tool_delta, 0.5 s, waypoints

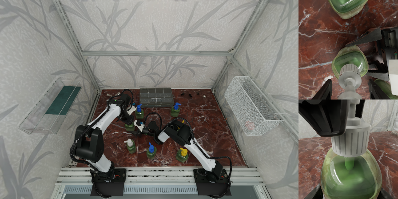R -142 852 428, -96 7 29, 29 0 96, 67. L -155 762 429, 10 98 16, 85 0 -53, 50. Camera 886, -1 77 64, 100 1 0

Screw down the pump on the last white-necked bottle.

R511499501501504498525 L509502434504513501501
